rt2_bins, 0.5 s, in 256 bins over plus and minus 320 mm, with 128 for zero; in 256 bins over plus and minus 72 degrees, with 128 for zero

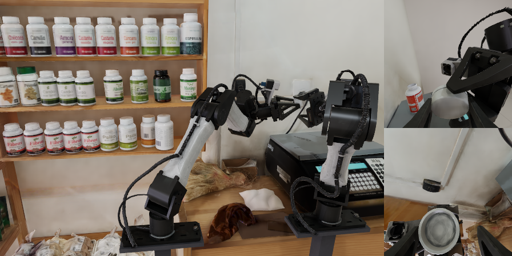R 312 -277 376, 93 34 -11, 0 -31 -95, 74. L 325 -268 383, -30 -91 27, -95 28 -13, 45. Camera -610 228 604, 95 -12 -30, -12 -99 0

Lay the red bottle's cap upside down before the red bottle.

0 128 128 128 128 128 128 54 128 128 128 128 128 128 255
